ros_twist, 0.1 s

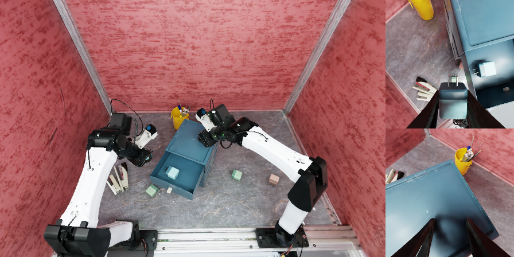R 361 -2 235, 50 41 -77, 64 -77 1, 54. L 251 242 250, 34 -27 -90, -63 -78 0, 41. Camera -141 57 880, 65 -1 -76, -2 -100 0

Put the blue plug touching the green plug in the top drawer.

right_twist: {linear: {x: 0.000, y: 0.000, z: 0.000}, angular: {x: 0.00, y: 0.00, z: 0.00}}
right_gripper: {position: 0.054}
left_twist: {linear: {x: -0.028, y: -0.112, z: 0.023}, angular: {x: 0.04, y: -0.07, z: -0.73}}
left_gripper: {position: 0.000}
